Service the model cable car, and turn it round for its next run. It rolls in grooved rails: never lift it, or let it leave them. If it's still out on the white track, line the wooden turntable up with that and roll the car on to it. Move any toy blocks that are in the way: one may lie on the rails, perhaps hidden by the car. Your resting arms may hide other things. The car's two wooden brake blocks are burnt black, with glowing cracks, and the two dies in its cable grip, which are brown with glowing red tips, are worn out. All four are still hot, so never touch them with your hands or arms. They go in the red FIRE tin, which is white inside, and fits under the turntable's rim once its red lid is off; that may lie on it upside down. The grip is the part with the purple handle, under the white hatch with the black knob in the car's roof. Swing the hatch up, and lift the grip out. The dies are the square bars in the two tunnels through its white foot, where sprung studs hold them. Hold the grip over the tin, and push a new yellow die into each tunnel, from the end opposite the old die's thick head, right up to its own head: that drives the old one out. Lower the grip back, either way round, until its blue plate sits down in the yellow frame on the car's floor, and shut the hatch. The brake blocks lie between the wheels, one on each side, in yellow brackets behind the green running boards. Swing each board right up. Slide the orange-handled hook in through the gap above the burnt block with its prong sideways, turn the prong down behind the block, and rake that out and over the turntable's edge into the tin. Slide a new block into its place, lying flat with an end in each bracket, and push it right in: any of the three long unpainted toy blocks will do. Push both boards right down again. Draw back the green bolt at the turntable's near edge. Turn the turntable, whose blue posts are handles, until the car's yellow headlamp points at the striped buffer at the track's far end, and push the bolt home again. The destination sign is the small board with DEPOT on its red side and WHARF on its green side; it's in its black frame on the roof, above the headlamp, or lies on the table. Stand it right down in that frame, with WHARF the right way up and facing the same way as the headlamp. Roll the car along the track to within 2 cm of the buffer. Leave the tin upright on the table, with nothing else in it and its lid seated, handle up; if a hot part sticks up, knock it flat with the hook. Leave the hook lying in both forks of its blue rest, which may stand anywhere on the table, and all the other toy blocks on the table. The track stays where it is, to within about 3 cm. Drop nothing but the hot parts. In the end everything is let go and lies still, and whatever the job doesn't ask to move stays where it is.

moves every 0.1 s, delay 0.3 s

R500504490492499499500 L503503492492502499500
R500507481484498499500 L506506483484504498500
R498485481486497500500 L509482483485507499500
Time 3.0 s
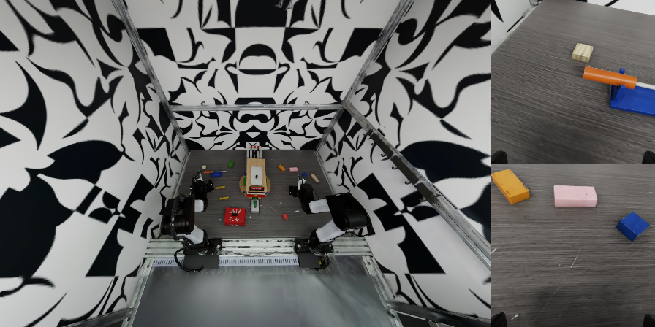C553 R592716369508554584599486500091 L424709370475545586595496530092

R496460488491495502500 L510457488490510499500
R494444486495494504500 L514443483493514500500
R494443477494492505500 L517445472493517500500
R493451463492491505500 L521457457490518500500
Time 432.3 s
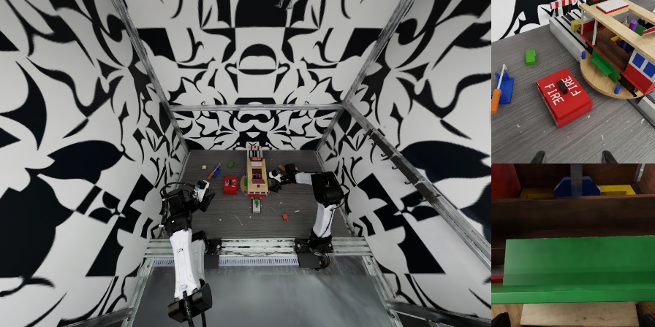C553 R532709370408538496496500600087 L452667329548545575584500446037

R509500502
R506500501
R502501499
R500501498
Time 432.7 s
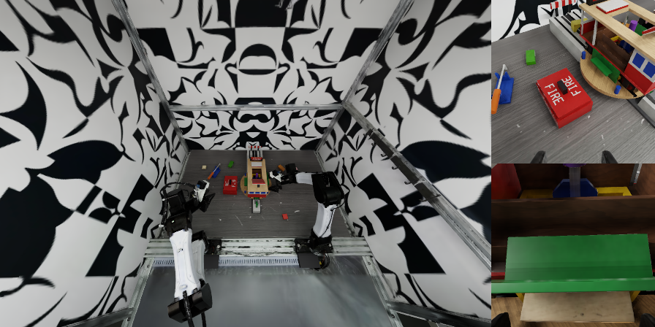C553 R533709371407537497497500600087 L452667329548545575584500446037

hold
hold
hold
hold
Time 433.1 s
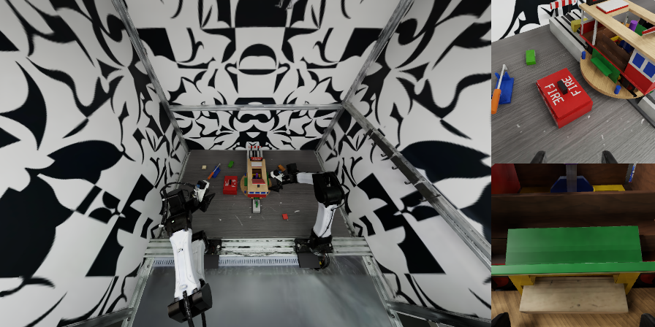C553 R534709371407537498497499600087 L452667329548545575584500446037

R500500501500500499463
R500500502500501500463
R495499502500500500481
R491499501
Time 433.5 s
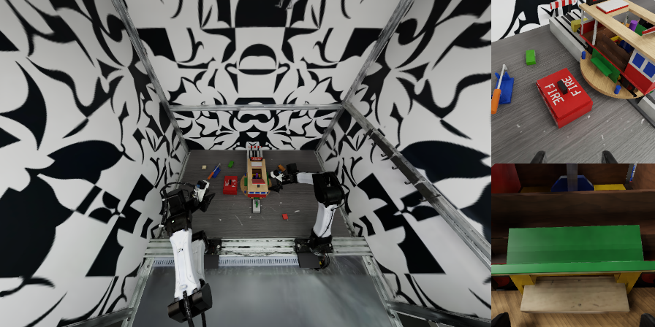C553 R534709371407537497497500600078 L452667329548545575584500446037

R489499502
R488499502
R488500501
R488501500501500499500
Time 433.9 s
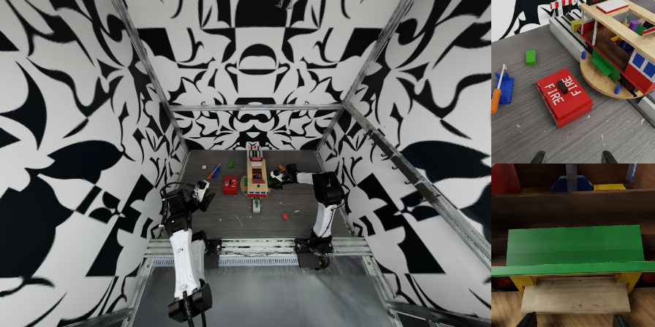C553 R533709371407537497497501600050 L452667329548545575584500446037

R491501501
R495500504
R498501505
R499501505
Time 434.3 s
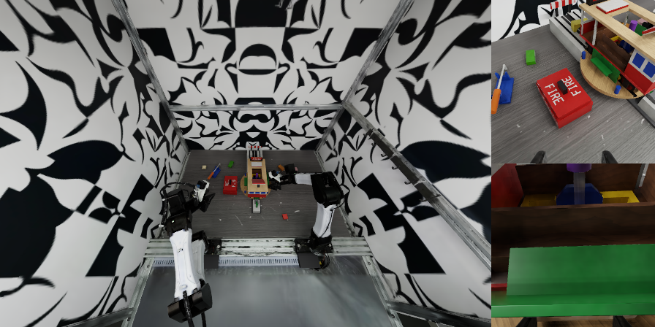C553 R530709369407536496496501600050 L452667329548545575584500446037

R499501505
R499501505
R499501504
R499501504
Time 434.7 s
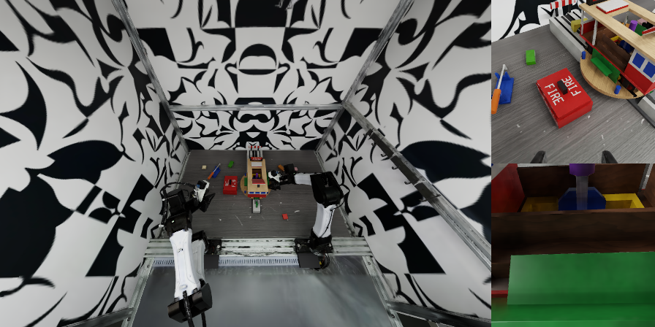C553 R530709369407536495496501600050 L452667329548545575584500446037

R499501502
hold
hold
hold
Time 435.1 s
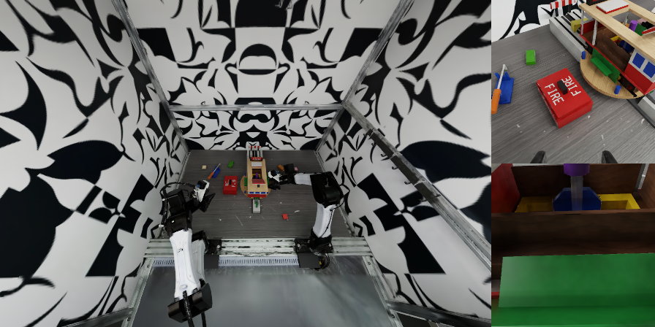C553 R529709370407537497496500600050 L452667329548545575584500446037

hold
R511501496499499500500
R522502492498497500500
R530500496499499500500
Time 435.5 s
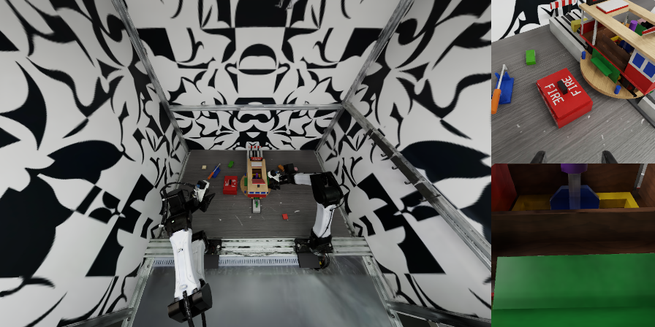C553 R529709370407537497497500600050 L452667329548545575584500446037

R533495504500501501500
R523493505
R511493502
R503493499500498502500
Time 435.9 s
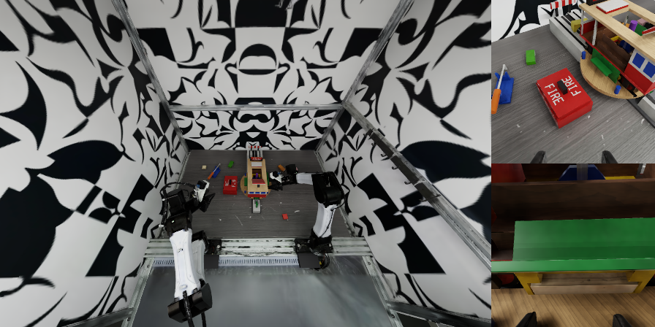C553 R535710370408539497497500600050 L452667329548545575584500446037

R500493499499498503500
R500493500500498503500
R500493501500499503500
R499494500500499503500
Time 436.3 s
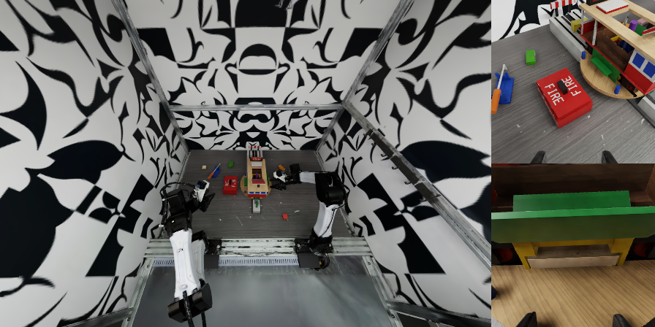C553 R539710371408540499499500600050 L452667329548545575584500446037

R499496499
R499497499
hold
hold
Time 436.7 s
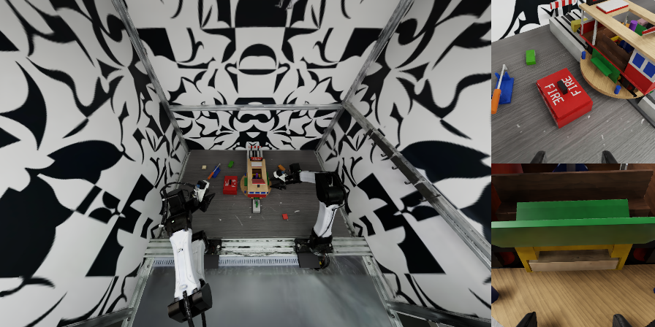C553 R539709371408539498498500600050 L452667329548545575584500446037

hold
hold
hold
R509499497498500500500
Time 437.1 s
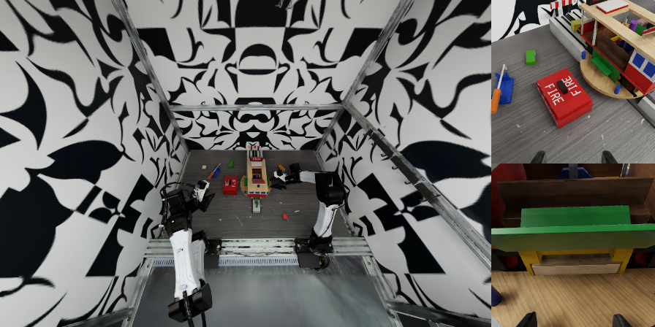C553 R539708370407537497497500600050 L452667329548545575584500446037

R517496494497499500500
R519489495496500501533
R516483496496501500533
R506474495495501500517
R498464495496501500500
R490450500501500500500
